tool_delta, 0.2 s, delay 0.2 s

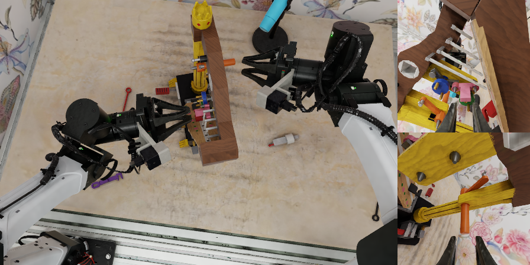R 100 518 278, -94 22 26, -7 -89 46, 23. L -31 530 175, 98 0 18, 9 86 -50, 19. Camera 764, -1 97 25, 100 1 0

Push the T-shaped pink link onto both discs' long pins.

R500500500500500500499 L502501482500499499499
